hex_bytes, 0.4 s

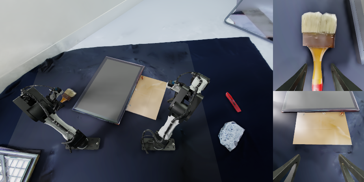R 223 834 470, -63 74 22, 34 0 94, 94. L -542 942 461, 24 89 39, 86 -1 -50, 60. Camera 956, 0 86 52, 100 0 0

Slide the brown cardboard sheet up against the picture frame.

80080080080080080000294D7F859E7EE7F8808001
